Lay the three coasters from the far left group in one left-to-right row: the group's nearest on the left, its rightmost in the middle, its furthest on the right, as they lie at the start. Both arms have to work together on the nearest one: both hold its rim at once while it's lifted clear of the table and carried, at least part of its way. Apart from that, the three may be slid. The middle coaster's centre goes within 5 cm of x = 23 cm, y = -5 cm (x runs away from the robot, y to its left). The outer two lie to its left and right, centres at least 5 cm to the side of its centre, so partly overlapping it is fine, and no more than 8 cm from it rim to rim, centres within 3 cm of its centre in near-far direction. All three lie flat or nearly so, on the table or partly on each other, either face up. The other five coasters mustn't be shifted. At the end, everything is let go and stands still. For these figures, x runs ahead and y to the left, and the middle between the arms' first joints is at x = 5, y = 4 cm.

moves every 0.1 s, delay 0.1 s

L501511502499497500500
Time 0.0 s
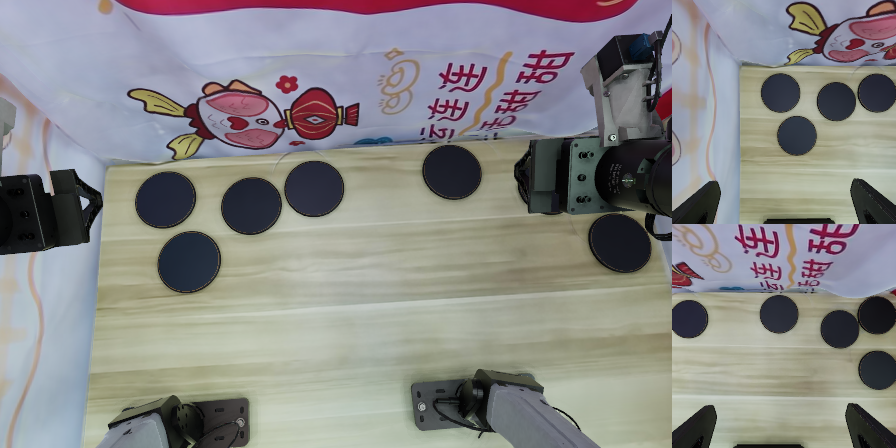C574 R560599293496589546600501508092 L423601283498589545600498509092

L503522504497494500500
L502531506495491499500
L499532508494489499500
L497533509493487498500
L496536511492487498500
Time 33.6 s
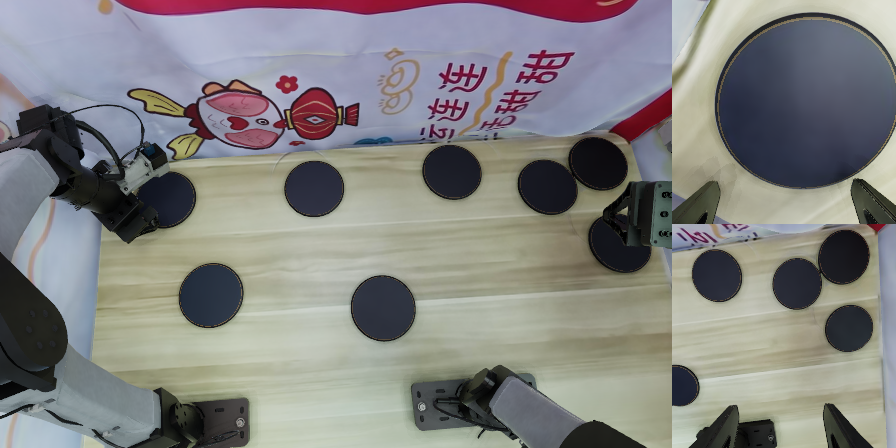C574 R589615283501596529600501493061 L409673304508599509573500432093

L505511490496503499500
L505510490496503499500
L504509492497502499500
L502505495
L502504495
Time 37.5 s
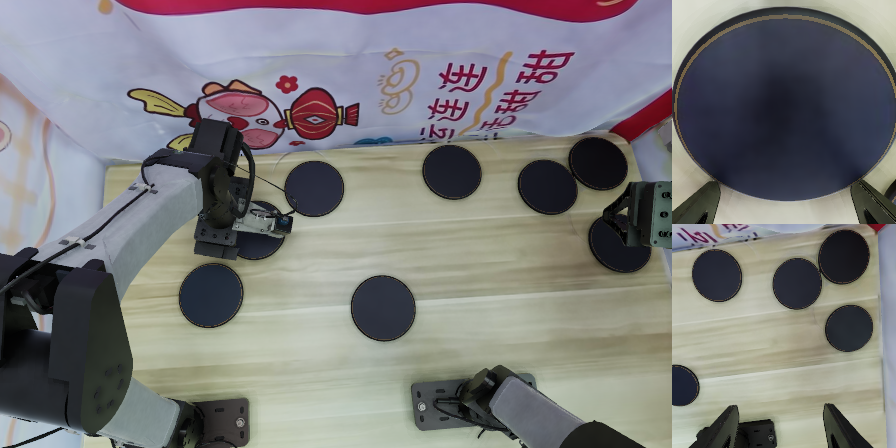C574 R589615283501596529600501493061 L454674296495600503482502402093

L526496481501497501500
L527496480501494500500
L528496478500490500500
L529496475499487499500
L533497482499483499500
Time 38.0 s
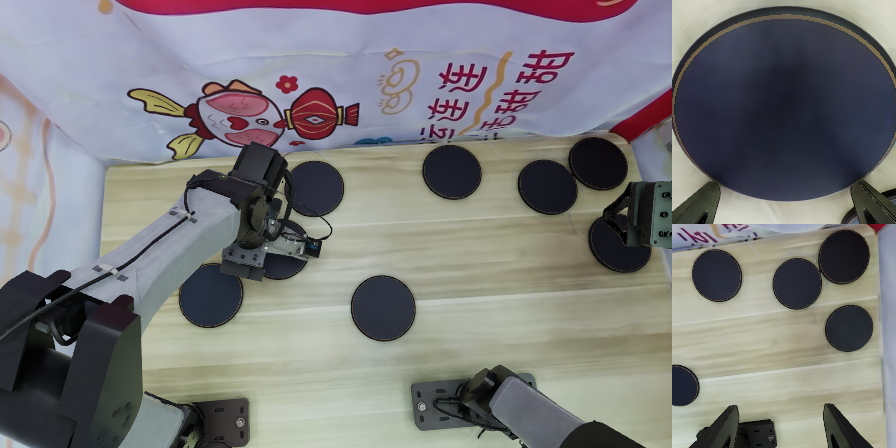C574 R589615283501596529600501493061 L465675288492600503481502402093

L537498489499480498500
L540498492499479497500
L542497497499478496500
L543497501499477496500
L543497504499477496500
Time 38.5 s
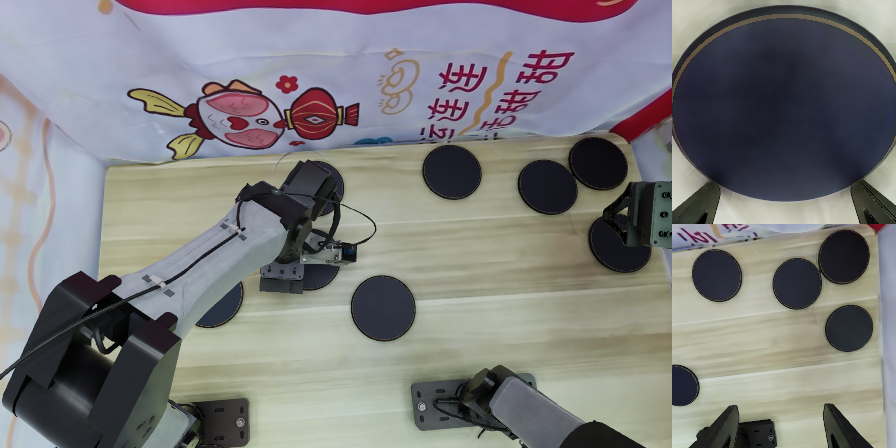C574 R589615283501596529600501493061 L478675283492600501497501400093

L541497509499479496500
L540497512499481496500
L538497515500485497500
L538497517500489497500
L536496520500496498500
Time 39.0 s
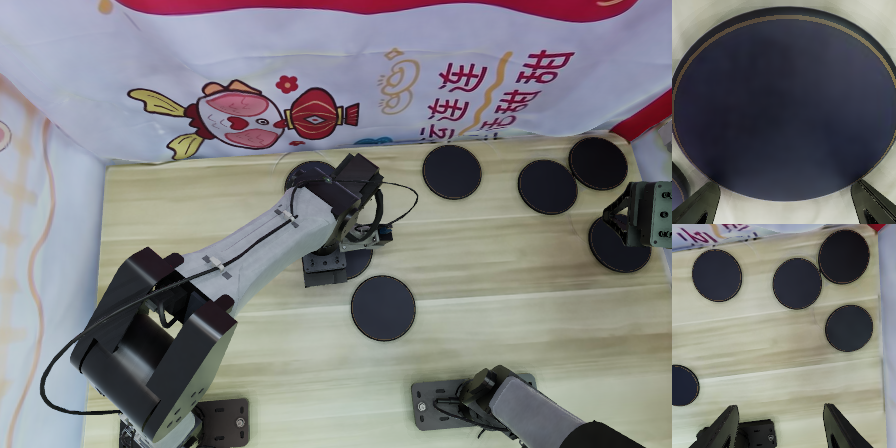C574 R589615283501596529600501493061 L494675287492600499516500401093

L535496522501501498500
L535496524502508499500
L534496523502513500500
L535496521503518499500
L533496518503521499500
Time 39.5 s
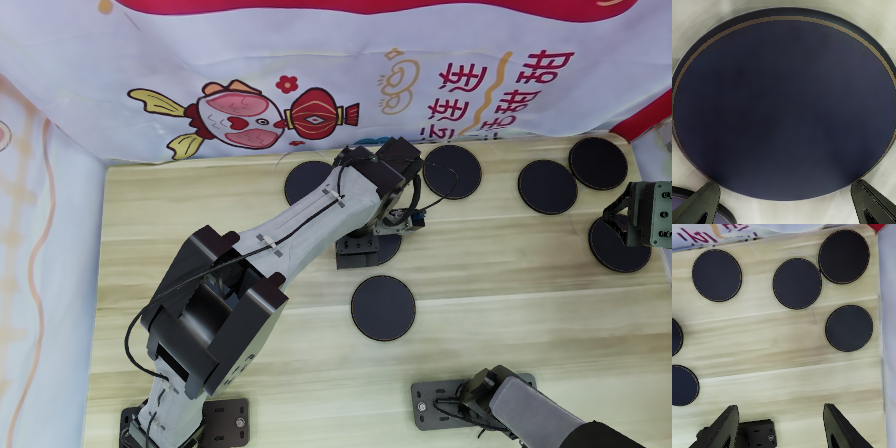C574 R589615283501596529600501493061 L505675293492600499508500400093

L532496514502523499500
L532496512502523499500
L532496508502524499500
L532496505501525499500
L532496501501525499500
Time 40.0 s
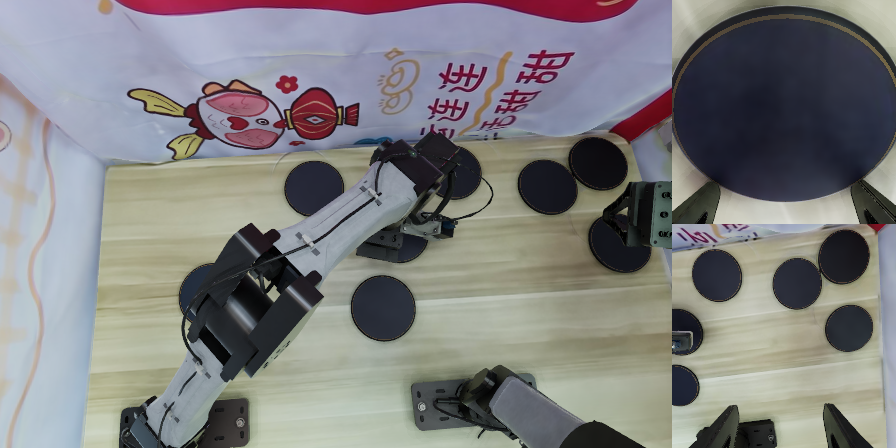C574 R589615283501596529600501493061 L519675297493600502477501403093

L533496499501526499500
L534496494501526499500
L536496490501526499500
L535496486501524499500
L533495484500521499500
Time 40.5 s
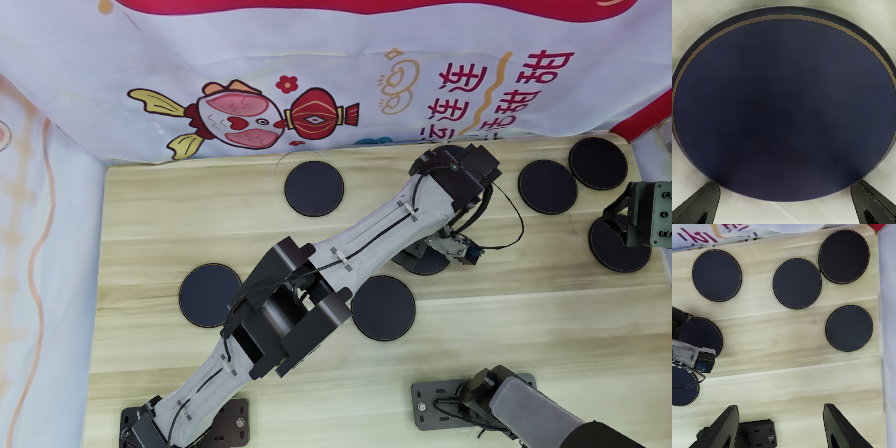C574 R589615283501596529600501493061 L530675294494600504449501414093

L530495481500519499500
L528495480500517498500
L526496477500515498500
L525495475500513498500
L523495472500510498500
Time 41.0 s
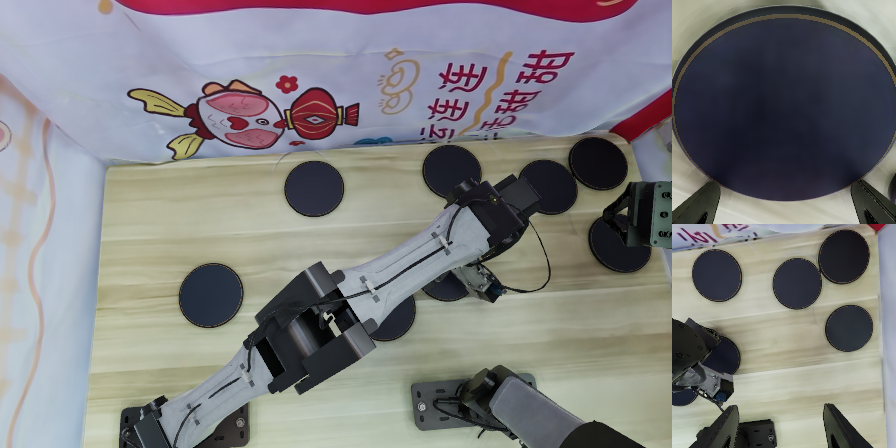C574 R589615283501596529600501493061 L541675283495600505428500430093

L520494471500507498500
L517492475501504498500
L513490479
L505483497501498497500
L498475513501494496500
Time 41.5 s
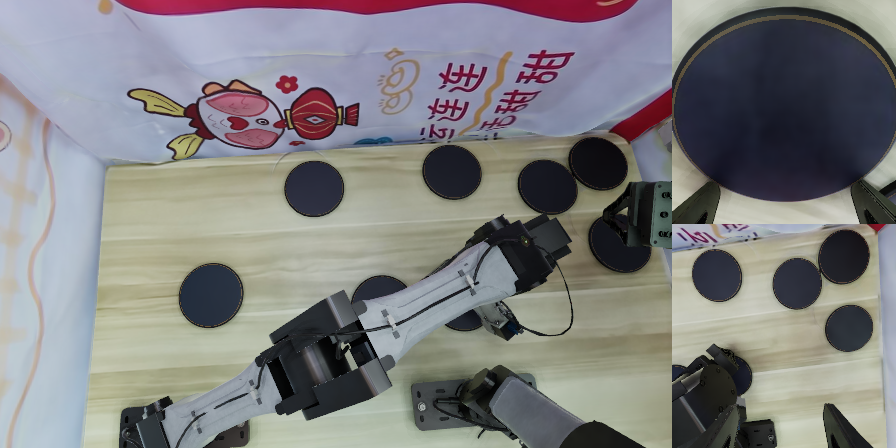C574 R589615283501596529600501493061 L547675273495600506422500438093

L497474513501495496500
L500474509501497497500
L502474505501499497500
L505476504502499496500
L505481504502499496500
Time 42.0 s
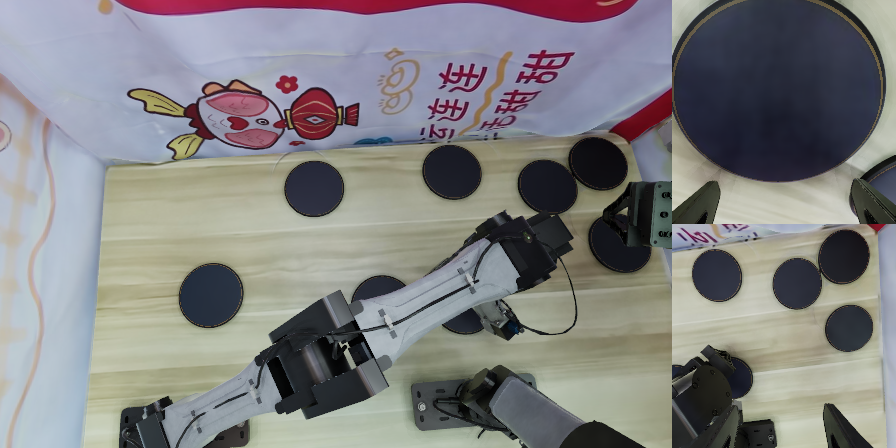C574 R589615283501596529600501493061 L545672273493600504423497437093

L504482505502499496500
L504482506502499496500
L504482506502499496500
L504482506502498497500
L504484505502499497500
L504489504502499497500
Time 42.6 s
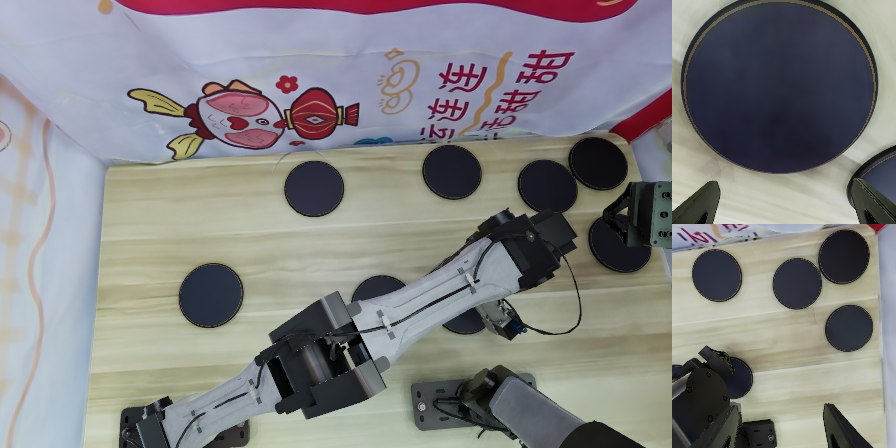C574 R589615283501596529600501493061 L546669274495600505423499437093

L501494502
L500495501
L500495501
L500495501
L499495501
L500497501
hold
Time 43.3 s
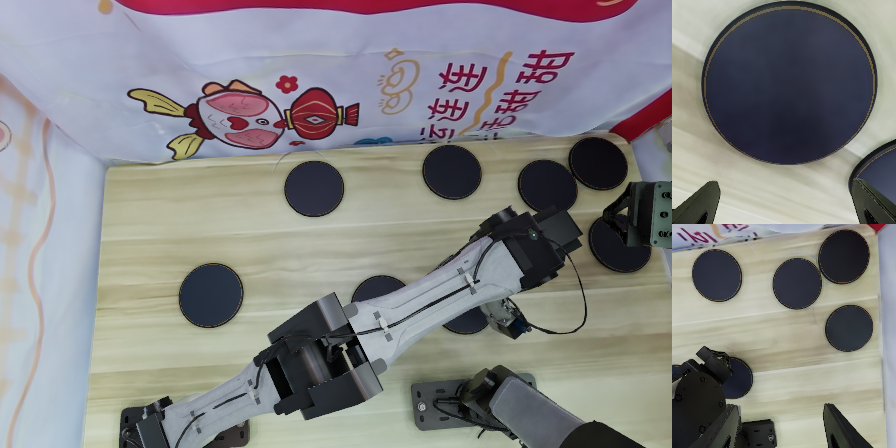C574 R589615283501596529600501493061 L547668274496600506423500437093

hold
hold
L495502498498496499500
L490504495496492498500
L478501492495485498492
L469498491494479498492
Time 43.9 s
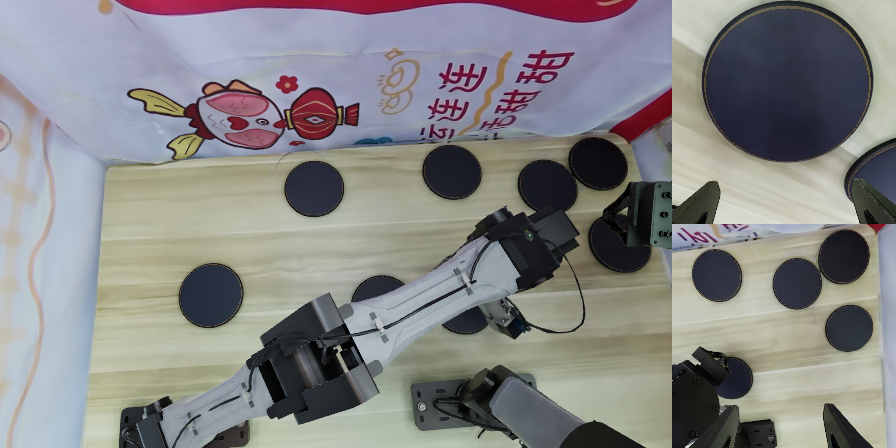C574 R589615283501596529600501493061 L545668273497600505425501433091

L464497491494475498491
L464497491494474498494
L464499490493474498492
L464502489493473499494
R489501500500497499500 L464503489493473499492
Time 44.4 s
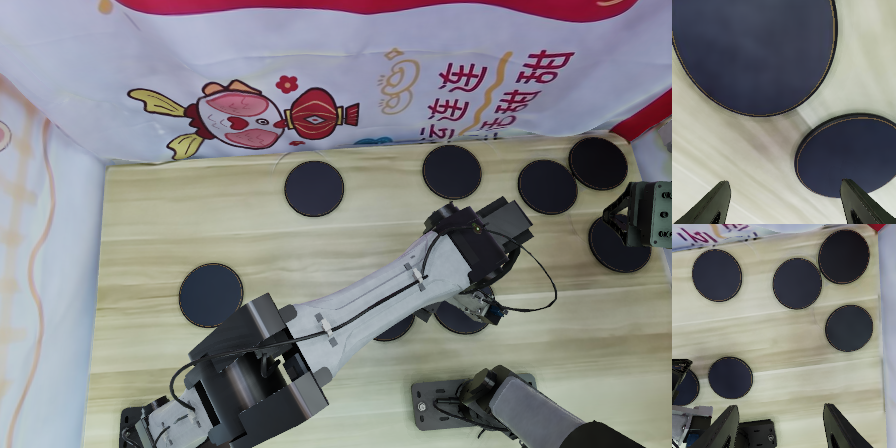C574 R589615283501596529600501493061 L531664272501600500449501414077

R479502499499495498500 L464503490493473499494
R468506497499495499495 L465504490493474498492
R462509497498496500495 L466504490494474498495
R472508498 L476505491494481499500
R472509498498500501500 L476505490494481499494
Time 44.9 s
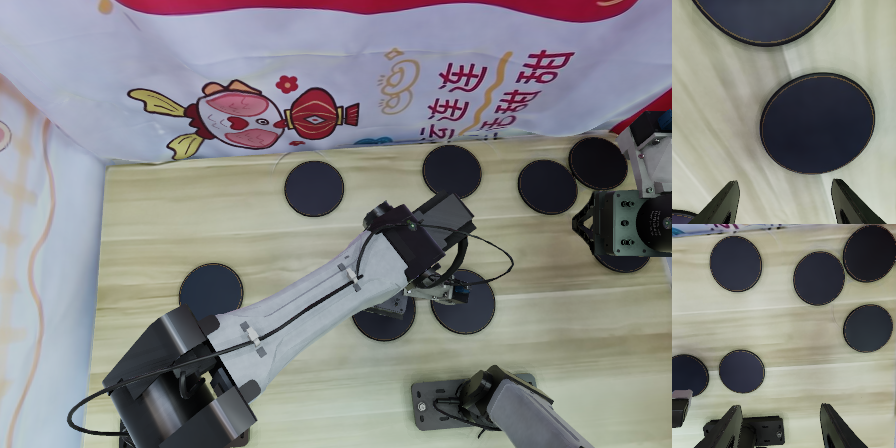C574 R578617282499596527600501500056 L517662270505600497479498402066

R469511498498500501500 L473507490494480499494
R474509498 L476507491494484500500
R473508498498500501493 L476505492495483499495
R469510498498500502493 L474506491494481499495
R473509499 L476507491494484500500
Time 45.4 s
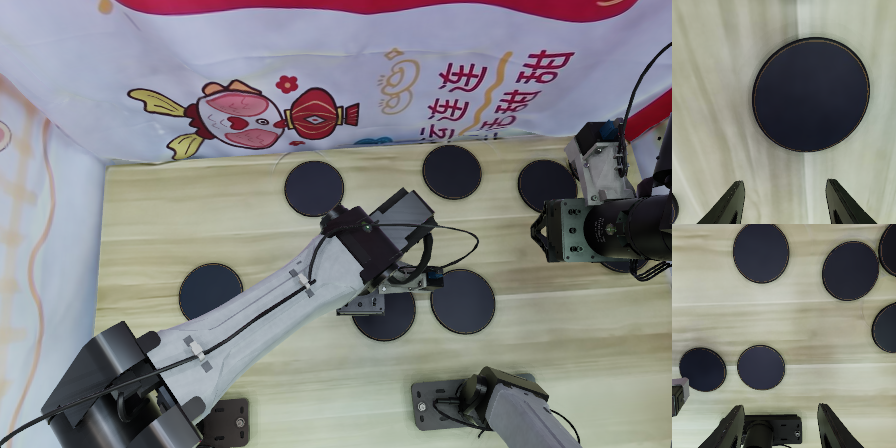C574 R566621280496597524600503504051 L507661268508600495501495400057

R472509498498501502500 L476506492494482499494
R467509498498500502500 L474507491494481499494
R473508498 L477508491494484499500
R472508498498501501494 L477507492495483499494
R468510498498501502494 L475507491494481499494
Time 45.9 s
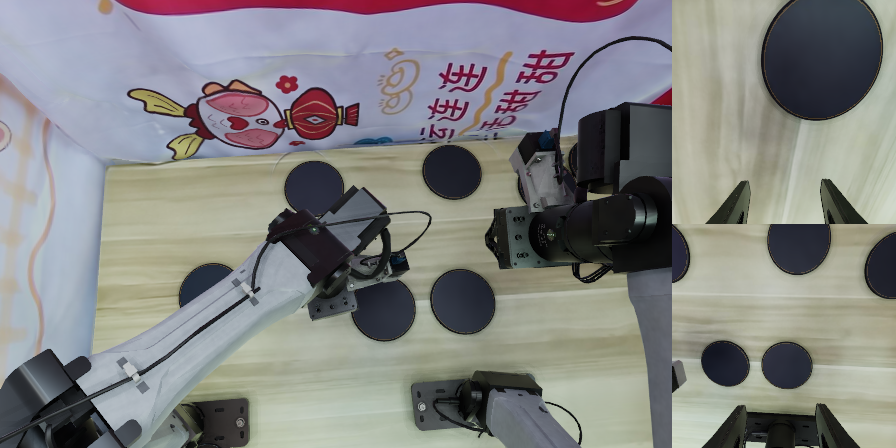C574 R552625279492598520599507508047 L497660266513599495526491404048

R472508498 L477508491494484500500
R472511498497502501500 L478507492494484499495
R468514499495501501500 L476508490494483499495
R472515499495500501500 L478508491494485499500
R470516499495501501493 L477507490494483499494
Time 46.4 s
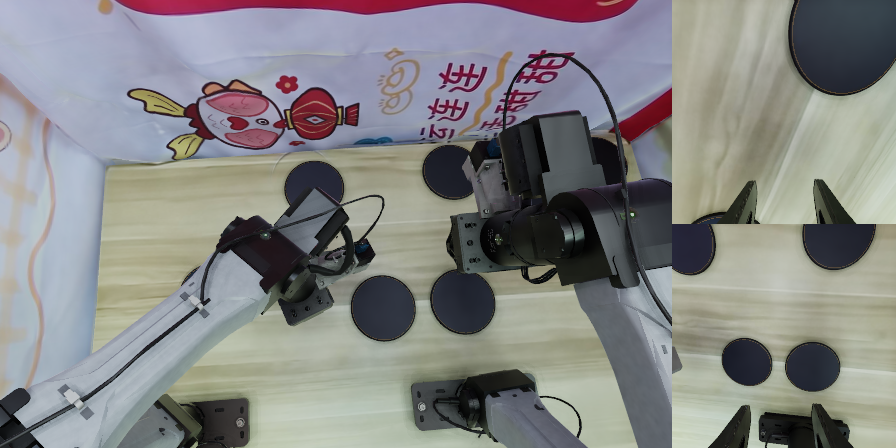C574 R539629278488598515599510512044 L487659265516599495547488413041

R465515497495500502493 L474508489493482499494
R470512497496500501500 L477509489493484499500
R469513496495501502500 L476508489492484499494
R464514496495500503500 L474509486491483499495
R467513496495500503500 L476509486491485500500
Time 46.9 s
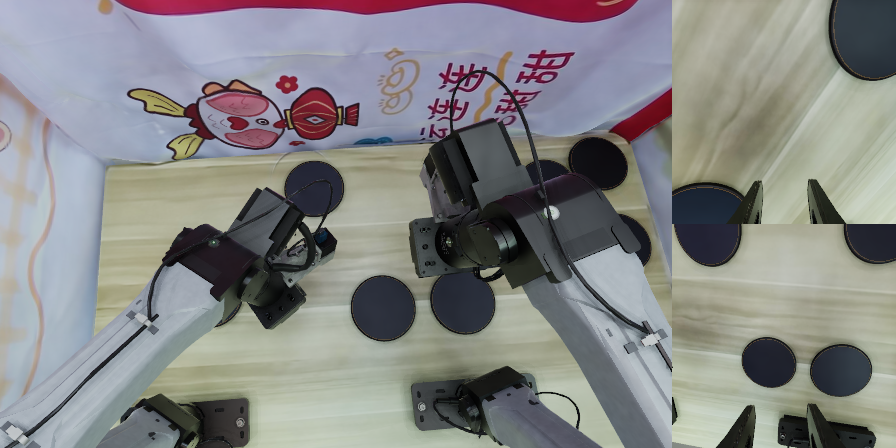C574 R528632277486598512598513514038 L478659264520598496563484424032

R466515494494500503493 L476508486491484499495
R462515493494500502493 L474509487492482499495
R468514494495499502500 L479509487492485499500
R467511496496500503500 L480508487492485499500
R462507499498500504500 L477509487492484498500
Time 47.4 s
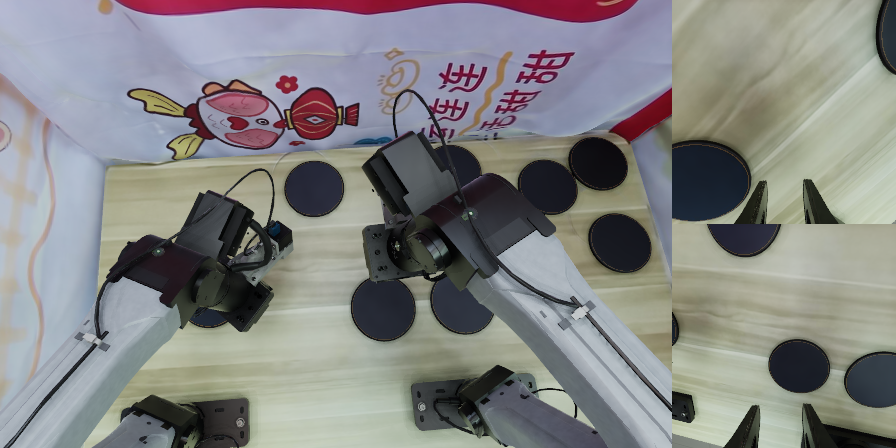C574 R515637275482598507597517517031 L468658262523597498578480441027

R465505499498499503500 L479509488492486498500
R463507498497499503495 L479509488492485498500
R458507499498499504495 L477509488492483497500
R463504500498498504500 L481509488492486497500
R462506499497498504500 L481508488492486497500
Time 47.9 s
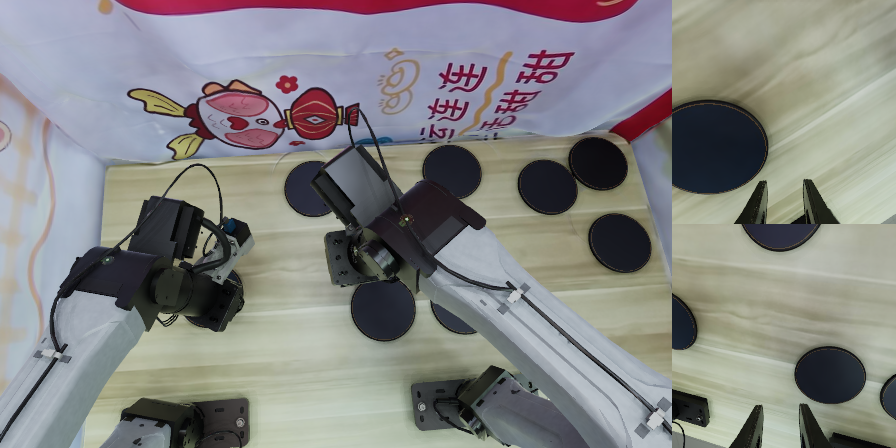C574 R502642273480598503596519519027 L458659261526597500589476462027

R458506500498498505500 L479509488492484496500
R461505500499498504500 L483509488493487497500
R461507497497498504500 L483509489493486496500
R457508498497498504500 L480509489492484495500
R462506499498498504500 L484509489492487496500
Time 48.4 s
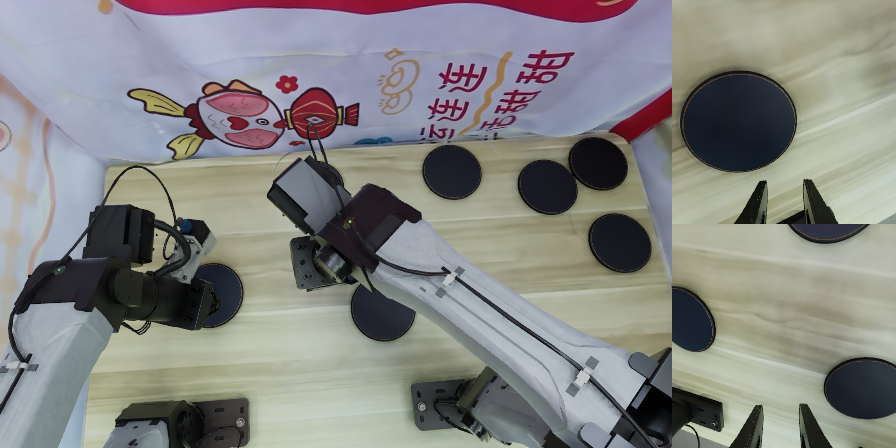C574 R489647272476597498595523522027 L447659261528596504595473487027

R461509497498498504500 L484511489491487495500
R458510497498498504500 L481514489490485494500
R462508497498498504500 L485515489490488494500
R462511496497497503500 L482512495493488495500
R459512496497497504500 L476508503497486496500
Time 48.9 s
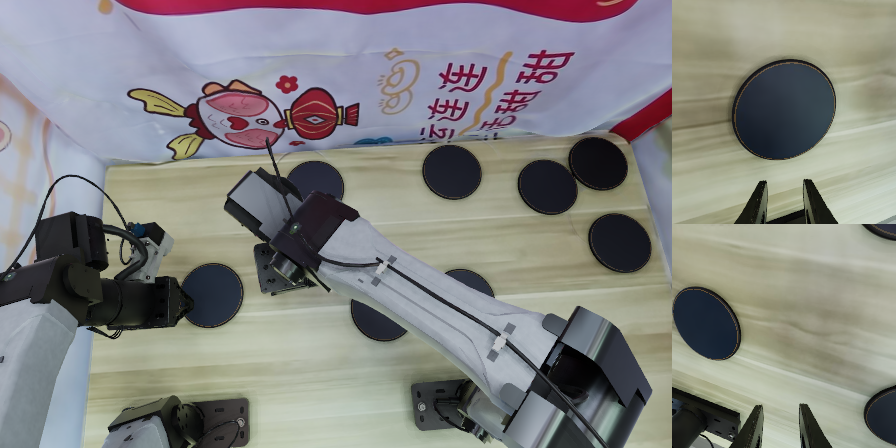C574 R478653271475597494594526523027 L438660260530595506595470510027

R462509497498497504500 L480507504498489496500
R465512495497498503500 L482509505498493497500
R466510497498499504500 L484510507499497498500
R465510497499498504500 L483511507499498498500
R472509496499498502500 L487509506
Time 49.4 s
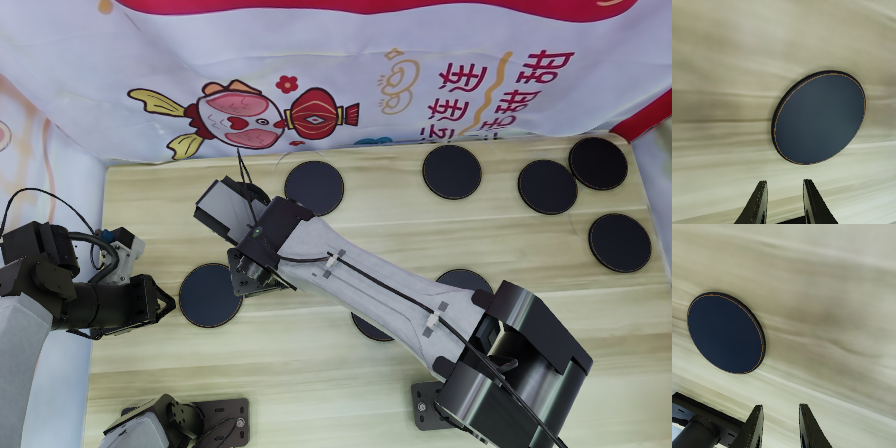C574 R467658270472596491592529525027 L430663260530595508592469525027

R478509500500500501500 L494508505
R483509504500502501500 L500507505499502500500
R486509506 L503507505
R488508506501502500500 L504507502
R486507505 L506508501497501499500
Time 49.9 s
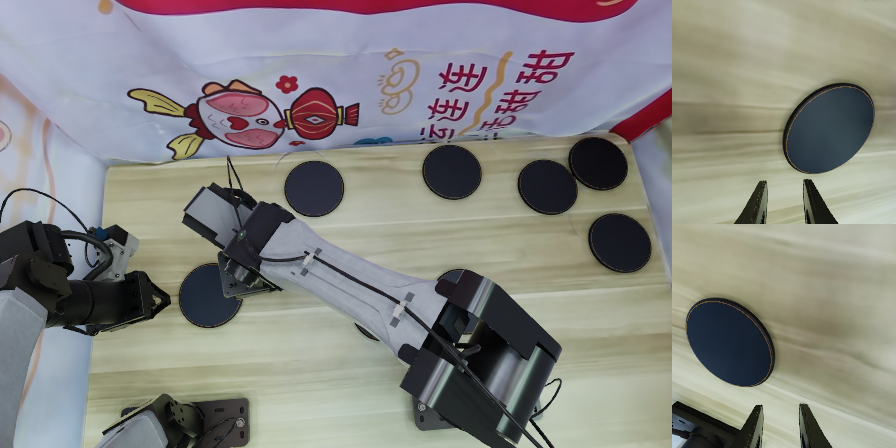C574 R464662270473596490593529523027 L429664262529595510592469524027

R484506504 L507509501497501499500
R482505503 L508510501497501499500
R482505502 L508510499496501499500
R484503501 L507510496495501498500
R486502502 L505510495495500498500
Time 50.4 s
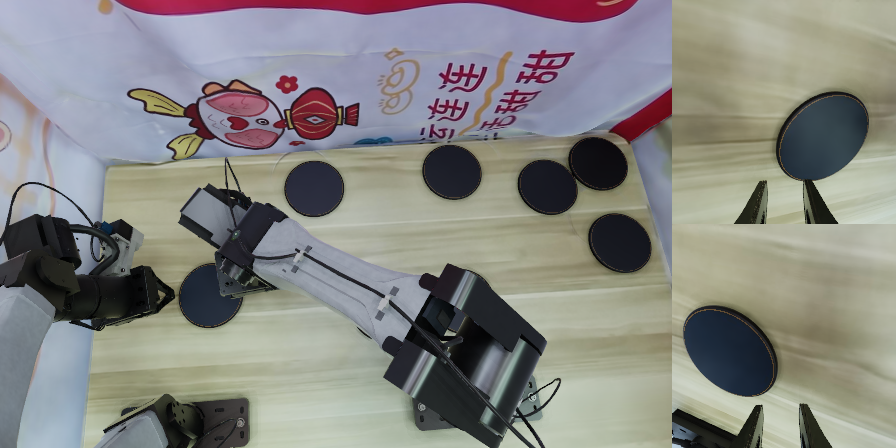C574 R462664270473596490593529522027 L430664264529595511592470524027

R488501502 L504510495496501498500
R488501502 L504510495496501498500
R489501502 L504510494495501498500
R489501502 L504509494495501498500
R492501501 L503507495497501499500
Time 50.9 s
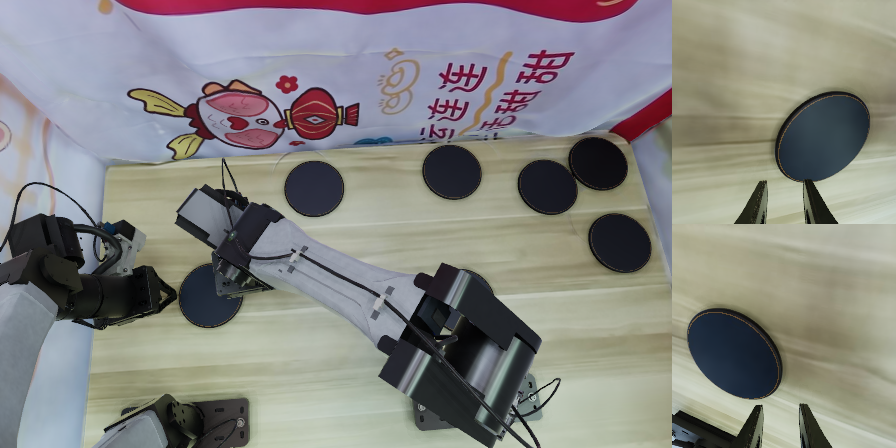C574 R460664270472595490593530523027 L431666264530595508592469524027

R495501501 L502504497
R497500501 L501502499
hold
hold
hold
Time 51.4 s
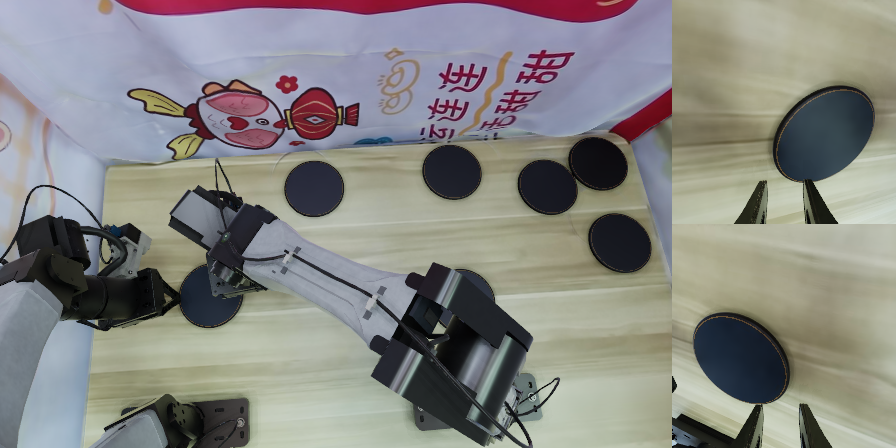C574 R459664271472596491593529523027 L431666263530595507592469524027

hold
R499508498 L500506501
R498514497 L500510501
R501518494 L502511499
R506520493498500497500 L502511498
R511521493497500496500 L501511499
R512522494497500496500 L501510498
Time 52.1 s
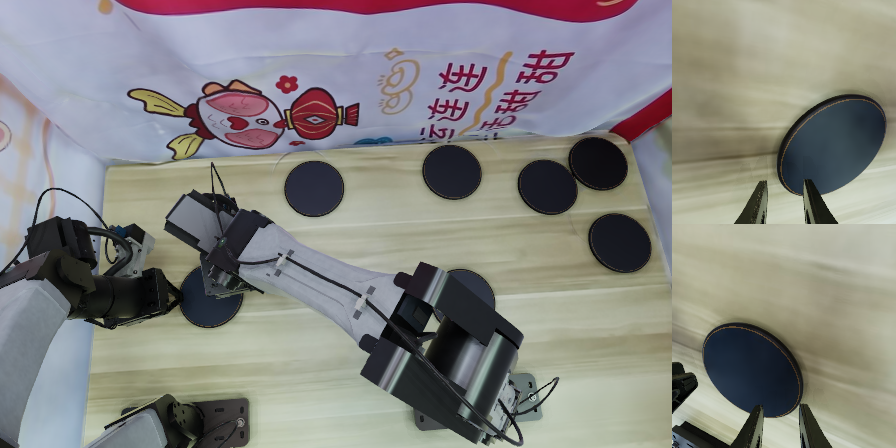C574 R455667271468595493592532524027 L431671264530595508592469524027

R512519494497500496500 L501508498
R512518494498500496500 L501507498
R512518494498501497500 L500508499
R512520494497501496500 L501509498
R513518493497500495500 L501506498
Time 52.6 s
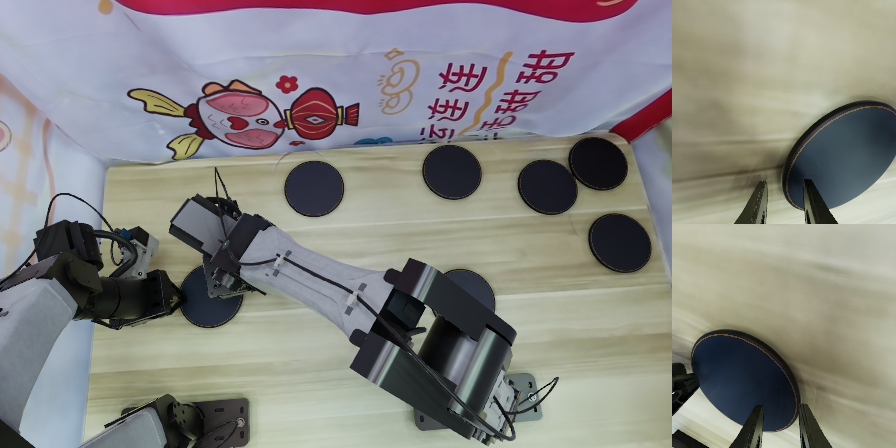C574 R455670271468595493591533524027 L431674264530595508592469524027

R513515493497500496500 L501505498
R512511494498500497500 L501505498
R511509494498500497500 L501505498
R511508494498500497500 L501505498
R511508494498500497500 L501505498
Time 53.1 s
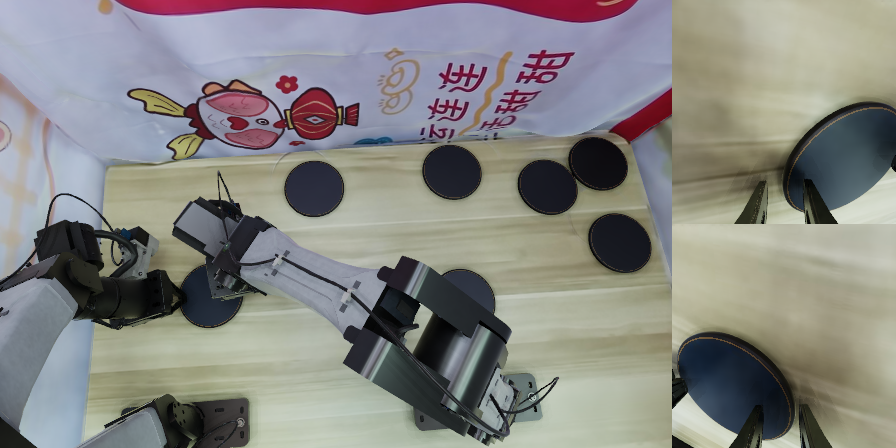C574 R456673271469595493592532523027 L431674264530595508592469524026

R509506495498500497500 L501505497
R509506495498500497500 L501505498
R509506496498500497500 L501505498
R508506496498500497500 L501505498
R506506497 L501505498
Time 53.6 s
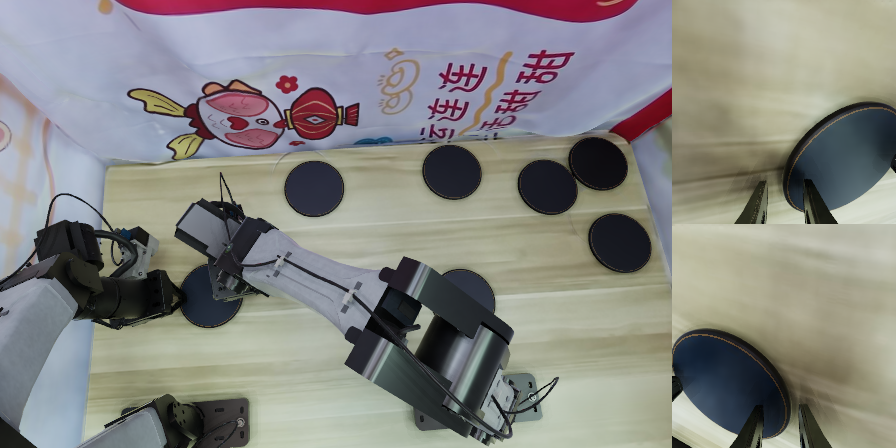C574 R457673270469595492592531523026 L431674264530595508592469524026

R505506498 L501505498
R505505498 L501505498
R505505498 L501505498
R505505498 L501505498
R505505498 L501505498
R505505498 L501505498
R504505498 L501505498
R504505498 L501505498
R504505498 L501505498
R504505498 L501505498
R500504498 L504504498
R497503498499500499500 L506503499
R494502498 L508502500
R492502498 L509502499499499498500
R489502497499500500495 L510502499499499497495
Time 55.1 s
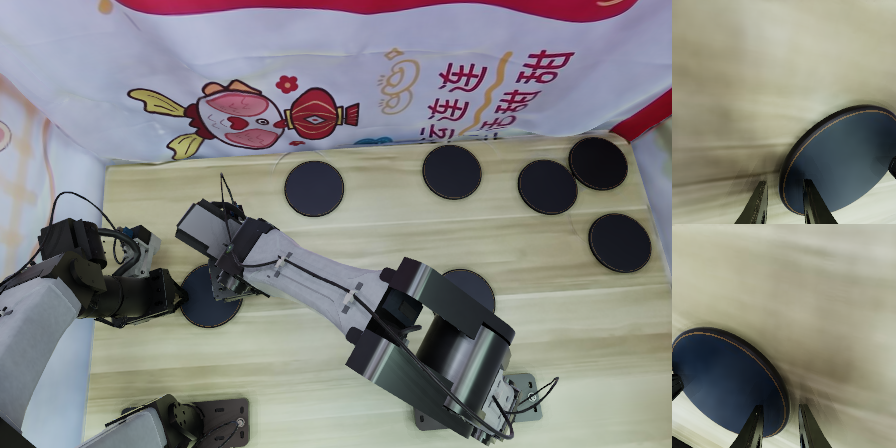C574 R457673270470595492592531523026 L432674264529595508592470524026

R486502497499500501495 L511503499499499497495
R484503497 L512503499499500496500
R484503498499499503495 L511503498499500496495
R486503498499499503495 L510503497500500495495
R487503499499499503495 L509503497499500495495
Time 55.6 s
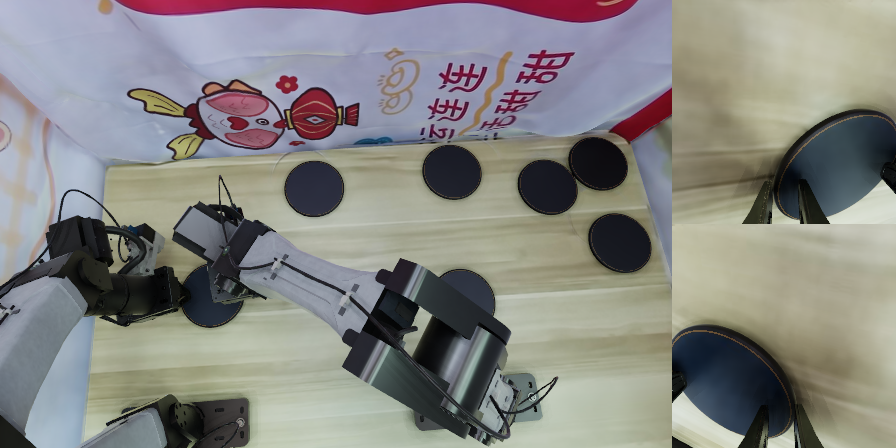C574 R457673269471595492593530522018 L433674265528596508593471524018

R487503499499499503495 L510502497500500494495
R486503499499499503500 L510502497500500494495
R486502499499499504500 L511502497500500494495
R486502499499499504500 L511502497500500494495
R486502499499499504500 L511502497500500494508
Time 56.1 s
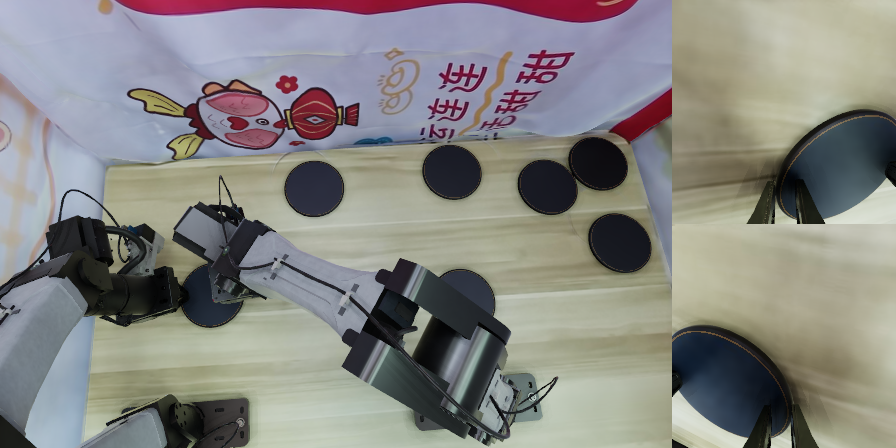C574 R457673269472596492593530522015 L433674265528596508593471524016

R486502499499499503500 L511502497500500494500
R486502499499499503500 L511502497500500494500
R486502499499499504500 L511502497500500494500
R485502499499499504500 L511502497500500494500
R486502499499499503500 L511502497500500494500
R486502499499499504500 L511502497500500494500
R485502499499499504500 L511502497500500494500
R486502499499499504500 L511502497500500494500
R486502499499499504500 L511502497500500494500
R486502499499499503500 L511502497500500494500
R486502499499499504500 L511502497500500494500
R486502499499499504500 L511502497500500494500
R486502499499499504500 L511502497500500494500
R482487501498499507500 L507491501502498493500
R478471504497500511500 L504480504504497492500
R479464506497500513500 L504473506505497492500
R479457509497501514500 L506467509507498491500
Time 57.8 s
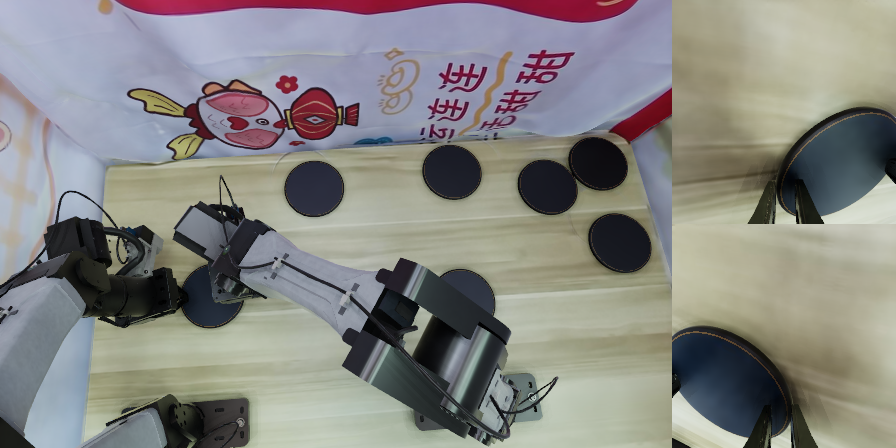C574 R457673269471595491593530521014 L433673264529595506592470526015

R480450509499501514500 L509464514509501493500
R480443508501500514500 L513463515509504494500
R487446508503500512500 L513467513509504497514
R495452508504501511500 L514471512508503498500
R499460510504501511500 L518481507507501498495
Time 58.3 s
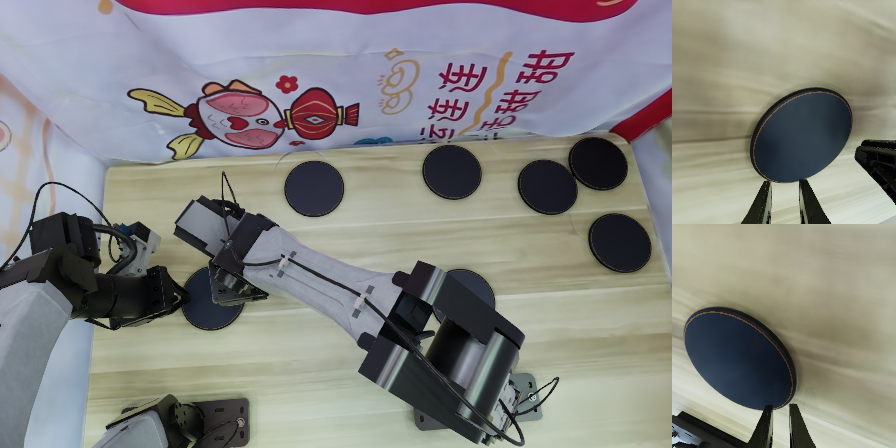C574 R458668267470594485592533519013 L437664263535593507590464525024

R503468509504501511500 L521489505506499498495
R510475507504500510500 L527493502504498498495
R515476505504499509500 L532496497502497497495
R520475504504499509500 L534497495501496498495
R520475504505499510500 L533497495500495499500
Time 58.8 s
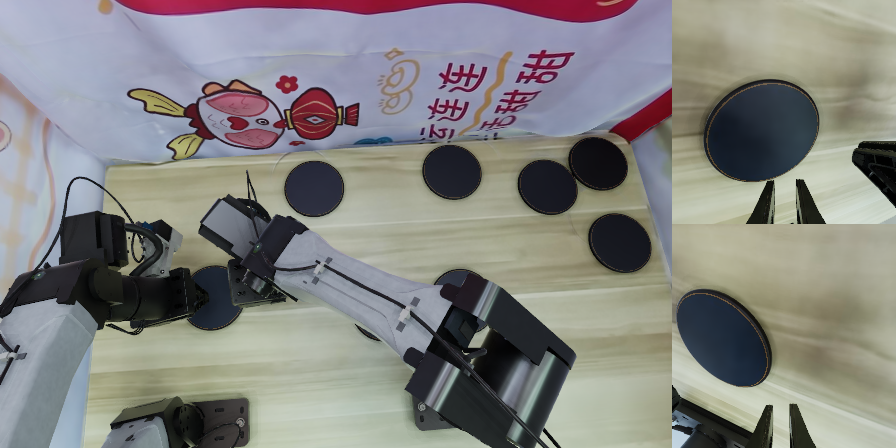C574 R468665265468594486592534517013 L448662263534593510591464519015

R521476504505498510500 L534497495500495499500
R522478504505498509500 L533498495500494499500
R524479503504498508500 L533497495500493499500
R525480501504498507500 L533497495499493499500
R520482503505497508500 L529502495497493500500
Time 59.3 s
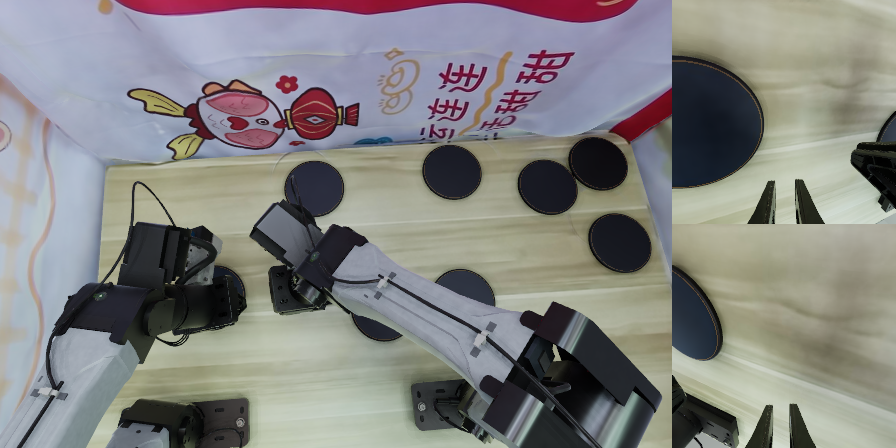C574 R483664262467593486592535516013 L464662261536593511591463517015

R515485505506497509500 L525507495496492500500
R512492509507498507500 L518514495496492502500
R510497511508498505500 L512518494496493503500
R503494512507498504500 L505514496496494503500
R499496512507498503500 L500512497497495503500
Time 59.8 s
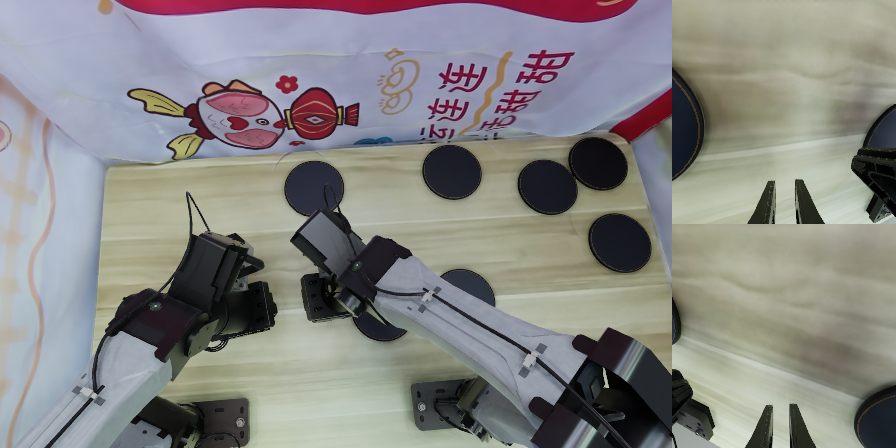C574 R492667260467593487592535517013 L473666259535593510591464521015

R495498513506499504500 L499510500499497503500
R497502512505499503500 L499511499500498503500
R497502512504499502500 L499510499
R496501512504499501500 L498508499
R494501511504499502500 L497508499
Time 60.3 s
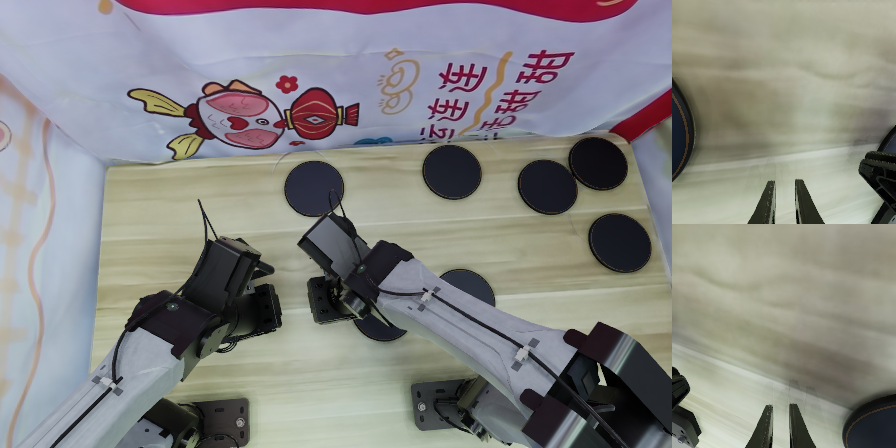C574 R494670260468594487592534518013 L474670258533594510591466524015

R493500511505499502500 L497508499499499502500
R492500510505498502500 L497509499
R492501509505498502500 L497509499499500503500
R492499510505498503500 L497508499
R492498509504498502500 L497505500
